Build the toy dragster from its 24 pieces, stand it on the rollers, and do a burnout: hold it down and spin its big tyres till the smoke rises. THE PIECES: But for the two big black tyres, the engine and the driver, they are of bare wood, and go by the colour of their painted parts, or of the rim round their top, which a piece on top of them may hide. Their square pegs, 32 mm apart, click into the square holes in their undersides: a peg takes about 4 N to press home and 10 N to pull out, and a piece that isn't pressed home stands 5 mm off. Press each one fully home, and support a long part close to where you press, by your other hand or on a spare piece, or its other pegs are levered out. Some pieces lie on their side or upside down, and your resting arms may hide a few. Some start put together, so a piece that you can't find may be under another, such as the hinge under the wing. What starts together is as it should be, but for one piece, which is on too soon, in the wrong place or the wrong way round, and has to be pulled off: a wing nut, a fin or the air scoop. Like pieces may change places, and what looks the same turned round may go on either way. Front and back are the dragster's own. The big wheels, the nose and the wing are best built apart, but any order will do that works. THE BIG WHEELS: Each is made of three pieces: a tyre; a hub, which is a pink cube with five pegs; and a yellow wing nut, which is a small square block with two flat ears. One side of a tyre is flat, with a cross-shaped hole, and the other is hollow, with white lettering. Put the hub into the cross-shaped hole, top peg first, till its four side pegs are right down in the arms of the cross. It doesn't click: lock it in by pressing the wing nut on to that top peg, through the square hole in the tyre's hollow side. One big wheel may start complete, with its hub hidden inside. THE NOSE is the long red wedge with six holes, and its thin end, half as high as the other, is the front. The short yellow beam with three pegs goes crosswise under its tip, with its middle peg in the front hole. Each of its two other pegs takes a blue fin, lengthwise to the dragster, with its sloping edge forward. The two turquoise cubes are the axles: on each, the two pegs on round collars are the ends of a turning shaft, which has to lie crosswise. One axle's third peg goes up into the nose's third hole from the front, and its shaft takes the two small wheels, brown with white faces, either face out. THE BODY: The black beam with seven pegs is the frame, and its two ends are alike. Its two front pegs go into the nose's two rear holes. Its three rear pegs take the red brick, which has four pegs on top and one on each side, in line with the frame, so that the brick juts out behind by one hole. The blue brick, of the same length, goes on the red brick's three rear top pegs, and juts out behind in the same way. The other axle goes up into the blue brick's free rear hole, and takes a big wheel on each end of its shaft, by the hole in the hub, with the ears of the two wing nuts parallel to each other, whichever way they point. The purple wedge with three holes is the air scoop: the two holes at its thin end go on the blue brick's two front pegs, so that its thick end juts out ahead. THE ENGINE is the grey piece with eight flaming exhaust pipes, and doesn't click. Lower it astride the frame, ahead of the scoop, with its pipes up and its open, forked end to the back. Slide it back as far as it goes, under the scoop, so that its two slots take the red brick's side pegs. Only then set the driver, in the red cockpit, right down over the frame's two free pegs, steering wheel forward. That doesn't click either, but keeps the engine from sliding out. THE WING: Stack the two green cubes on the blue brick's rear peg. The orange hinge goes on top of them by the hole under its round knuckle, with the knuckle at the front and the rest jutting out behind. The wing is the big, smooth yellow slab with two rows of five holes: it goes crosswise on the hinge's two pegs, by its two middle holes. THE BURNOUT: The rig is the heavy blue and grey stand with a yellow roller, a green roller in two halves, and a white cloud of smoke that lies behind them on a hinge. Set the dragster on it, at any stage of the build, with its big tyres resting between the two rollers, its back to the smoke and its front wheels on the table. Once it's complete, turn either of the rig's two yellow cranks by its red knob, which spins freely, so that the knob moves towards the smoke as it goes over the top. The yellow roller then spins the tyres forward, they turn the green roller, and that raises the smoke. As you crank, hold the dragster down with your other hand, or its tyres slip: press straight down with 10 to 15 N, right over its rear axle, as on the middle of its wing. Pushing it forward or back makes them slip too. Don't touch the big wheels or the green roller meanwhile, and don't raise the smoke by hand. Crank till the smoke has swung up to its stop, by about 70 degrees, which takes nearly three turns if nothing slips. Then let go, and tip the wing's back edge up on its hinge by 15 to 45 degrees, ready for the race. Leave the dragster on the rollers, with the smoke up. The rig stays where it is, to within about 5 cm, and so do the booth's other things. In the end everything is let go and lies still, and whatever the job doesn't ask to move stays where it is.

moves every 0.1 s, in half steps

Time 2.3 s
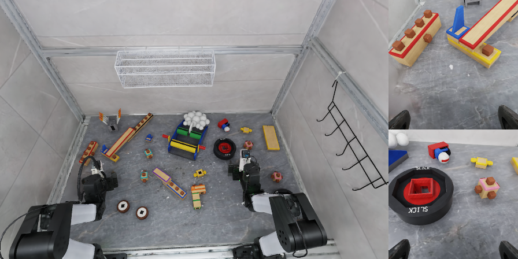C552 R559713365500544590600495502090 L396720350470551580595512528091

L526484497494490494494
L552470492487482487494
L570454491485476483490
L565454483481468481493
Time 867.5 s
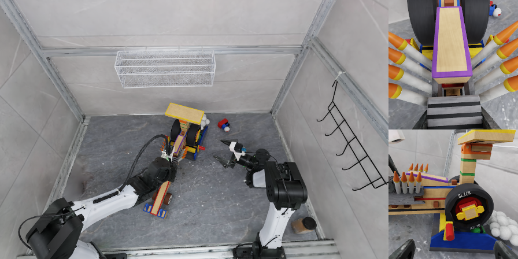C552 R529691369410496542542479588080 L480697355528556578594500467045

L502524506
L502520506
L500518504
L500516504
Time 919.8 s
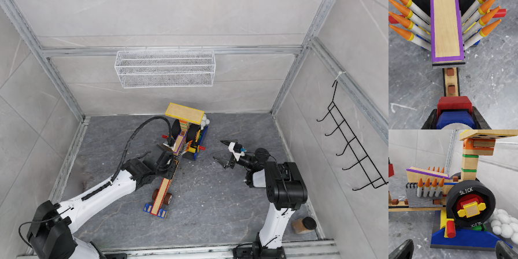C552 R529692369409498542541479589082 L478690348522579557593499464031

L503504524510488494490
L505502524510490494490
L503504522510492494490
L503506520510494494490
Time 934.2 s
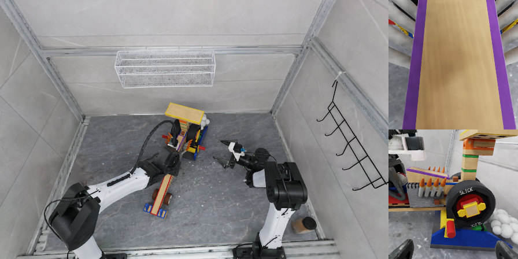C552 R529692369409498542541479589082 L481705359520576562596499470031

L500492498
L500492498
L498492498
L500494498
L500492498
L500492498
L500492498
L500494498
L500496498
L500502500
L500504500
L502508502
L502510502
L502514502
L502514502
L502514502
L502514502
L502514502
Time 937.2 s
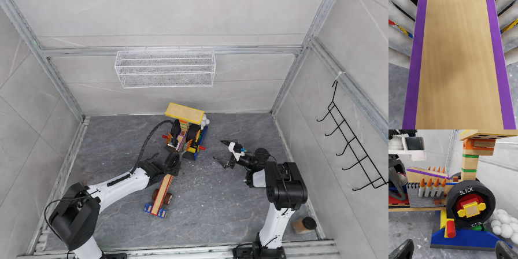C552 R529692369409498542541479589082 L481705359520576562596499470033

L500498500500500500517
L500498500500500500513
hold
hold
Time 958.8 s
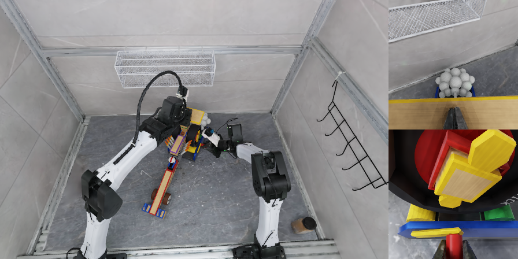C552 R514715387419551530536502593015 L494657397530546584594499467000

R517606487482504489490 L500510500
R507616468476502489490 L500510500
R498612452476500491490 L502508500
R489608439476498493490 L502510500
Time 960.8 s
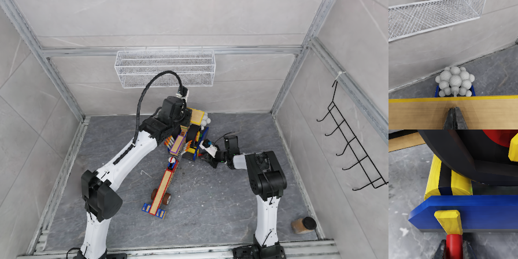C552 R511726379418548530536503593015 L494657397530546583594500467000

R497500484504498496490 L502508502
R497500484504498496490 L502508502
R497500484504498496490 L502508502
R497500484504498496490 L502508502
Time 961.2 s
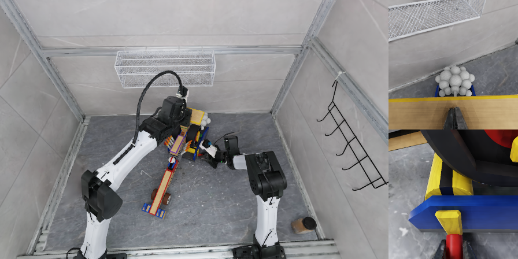C552 R511726379418548531536501593015 L494657397530547583594500467000

R497500484 L502508502
R497500484 L500508502
R497500486 L500508504
R498500490 L500508504
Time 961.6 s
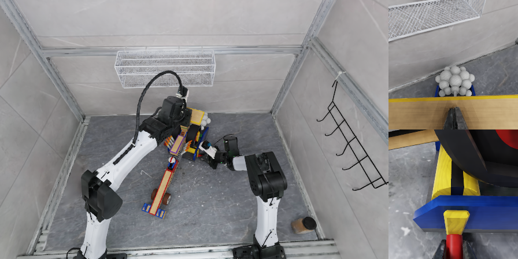C552 R511726378418548532536499593015 L494657397530547583594500467000

R498500492 L502508502
R498500492 L502508502
R498500490 L502508502
R498500492 L502508502
R498500492 L502508502
R498500492 L502508502
R498500492 L500508502
R498500492 L500508502
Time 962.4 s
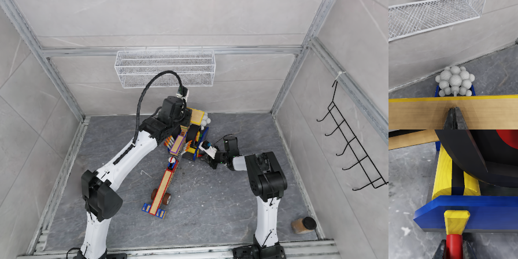C552 R510726378418549532536499593015 L494657397530547583594500467000

R498500492 L500508502
R500500492 L502508502
R500500494 L502508502
L502508502
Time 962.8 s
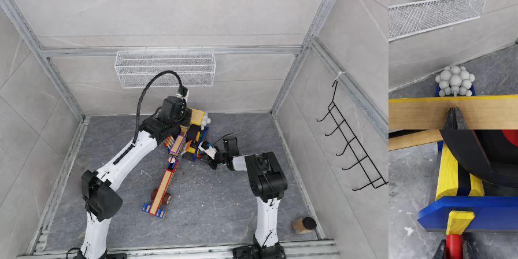C552 R510726378419549531535500594015 L494657397530547583594500467000

L500506502
L500506502
L500528498494500504500
L498550494486500509500
L496570492479500513500
L495588488475500515500
R487496477496492506490 L495588488475502515500
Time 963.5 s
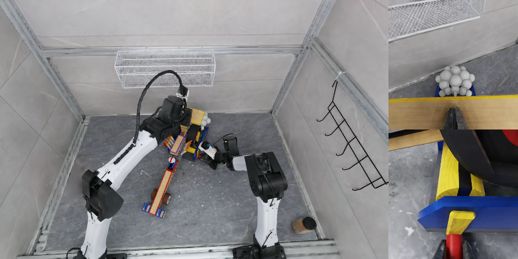C552 R510726377419549531535500594015 L494657397529547583594500467000

R474492455492488510490 L493586488475502515500
R465472442493486512490 L493586488475500515500
R459452436499482514490 L495586488477500515500
R468438453505486512490 L495584488477500515500
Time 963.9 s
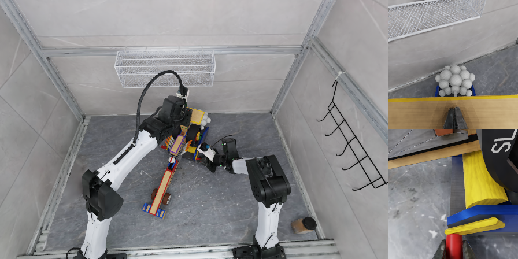C552 R508721371418549529535504594015 L494657397529547583594500467000

R475430471511488513490 L495584488477502515500
R484424495518490511490 L493586488475502515500
R487418511522492509490 L495586488475502515500
R487434511520492509490 L495586486475502515500
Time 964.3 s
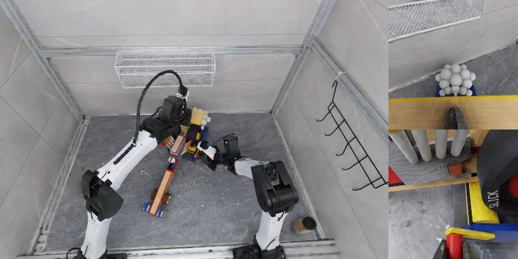C552 R508712371418546532535497594015 L494657397529547583594500467000

R495432520520492507490 L495584488477502515500
R501426528518494507490 L495584488477502515500
R510426541518496505490 L495584488477502515500
R518432551516500503490 L495586486475502515500
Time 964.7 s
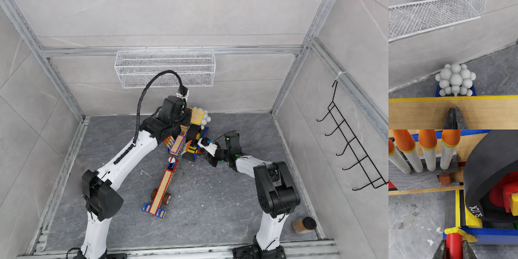C552 R509708374419547534535493593015 L494657397529547583594500467000

R525446557510504500490 L495586486475502515500
R531456563508506500490 L495586486475502515500
R531458561508506500490 L497584488477502515500
R528472551506504502490 L496572490481502513500
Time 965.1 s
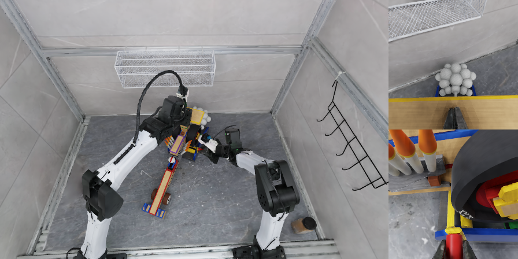C552 R510707376420550533535495593015 L494657397529547583594500467000

R524482547504504502490 L496562492483502511500
R524488545504504502490 L496558492484500509500
R518490539504504504490 L498552492486500509500
R515492533502502504490 L498546494488500507500
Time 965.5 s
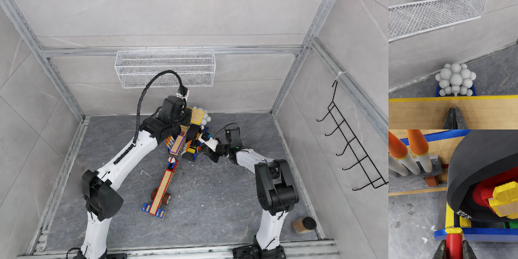C552 R510707377420551532535497594015 L494657397529547583594500467000

R511494527502500504490 L498542494490500508500
R509496522500500506490 L498536496490502506500
R505498518498498506490 L498532496492502504500
R503500516496498506490 L498530496492500504500
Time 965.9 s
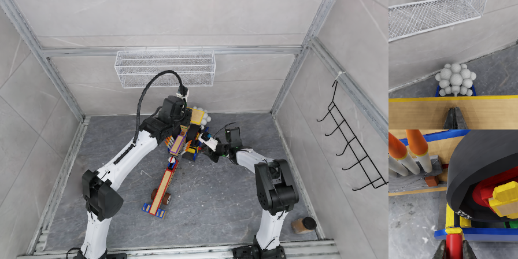C552 R510707377420551531535498594015 L494657397529547583594500467000

R503498518498498506490 L500530496492500506500
R505500516498498506490 L500530496492500506500
R505498518498498506490 L498530496492502504500
R505498518498498506490 L498530496492502504500
R505500518498498506490 L500530496492502504500
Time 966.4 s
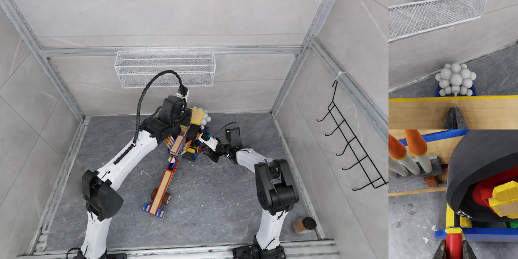C552 R510707377420551531535499594015 L494657397529547583594500467000

R503500516498498506490 L500530496492500506500
R505500518500498506490 L500530496492500506500
R505500518500498506490 L498530496492500504500
R505500518500498506490 L498530496492500504500
R505500518500498506490 L500530496492502504500
R505500518500498506490 L500530496492502504500
R505500518500498506490 L500530496492502504500
R503500518500498506490 L500530496492500504500
R516494537506504502490 L498534496490500506500
R530488553514508501490 L498540496490500508500
R545504572512512497490 L498538496490500508500
R560520591510516490490 L498538496490500508500
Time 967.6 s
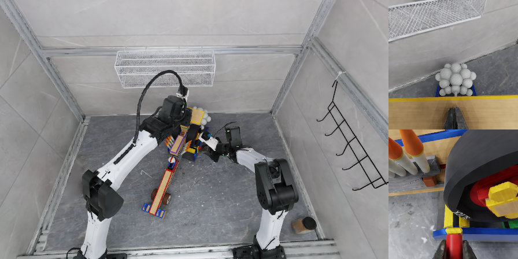C552 R511707379420551531535498594015 L494657397529547583594500467000

R560544591504516490490 L498538496490500506500
R557566579498514490490 L498536496490500506500
R549584560494514490490 L498536496490500506500
R542600546488512489490 L498536496490500506500
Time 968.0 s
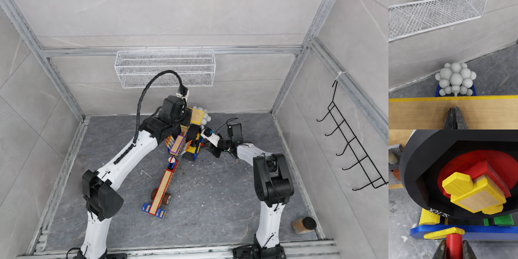C552 R513710385420551532535497594015 L494657397529547583594500467000

R533616522480510491490 L498536496490500506500
R526634501472510491490 L500534496490502506500
R524624493472510491490 L500534496490500506500
R513628473466506492490 L498532496492500506500
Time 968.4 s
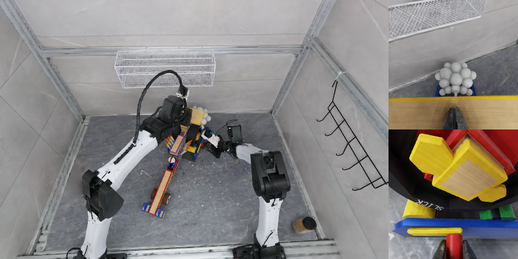C552 R514716387420551532535497594015 L494657397529547583594500467000

R502634456462504494490 L498532496492500506500
R493634440460502498490 L498532496492500506500
R483630425458498500490 L498532496492500506500
R474608415460494504490 L498532496492500506500
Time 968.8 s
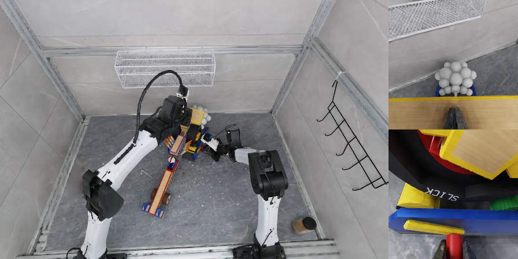C552 R513722386420551532535496593015 L494657397529547583594500467000

R470584409460492508490 L498530496492500506500
R464562404463490510490 L498530496492500506500
R460540406469486513490 L496530498492500506500
R463514422485486513490 L496528498492500506500
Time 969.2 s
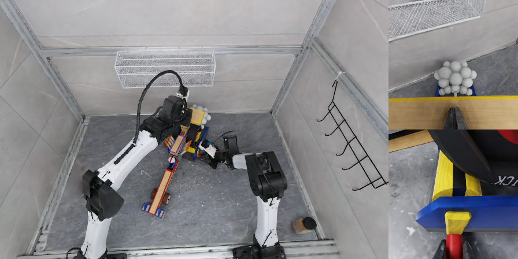C552 R510726377418551527535506594015 L494657397529547583594500467000

R463496432495484514490 L498528496492500506500
R465476442501484514490 L498528498492500506500
R466462454507484514490 L498528498492500504500
R470452463509484514490 L498526498494500504500
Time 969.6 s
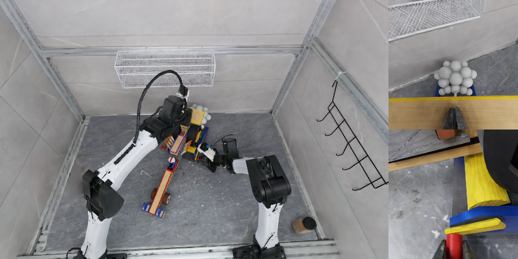C552 R508721371417549527534505594015 L494657397529547583594500467000

R473444471511486513490 L496526498494500504500
R479430487517488513490 L496526498494500504500
R482416503524490511490 L496526496494500504500
R491412518528492509490 L496526496494500506500
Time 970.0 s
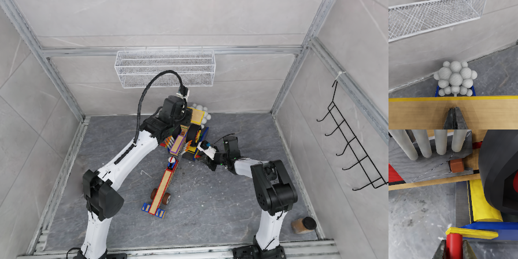C552 R508713370417546531535499594015 L494657397529547584594500467000

R497408530532494507490 L496524496492500506500
R502414536526496507490 L496524496492500506500
R506410542524498507490 L496524496492500506500
R516422553520500505490 L496522496494500504500
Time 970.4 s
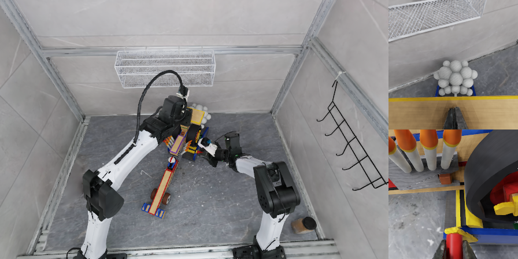C552 R509708374418546535535492593015 L494657397529547583594500467000

R523432561516504501490 L496522496494500504500
R531446567512508499490 L496522498494500504500
R539456576510510500490 L498522498494500504500
R537458572512510501490 L498520498494500504500
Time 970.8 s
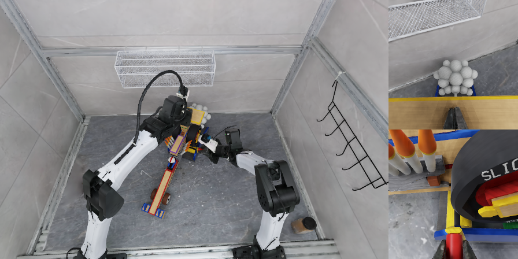C552 R510707377420550534535494593015 L494657397529547583594500467000

R531474559508508502490 L496520498494500504500
R528486549504506502490 L496520498494500504500
R526490549504506502490 L498520498494500504500
R522492543504504502490 L496520498496500504500
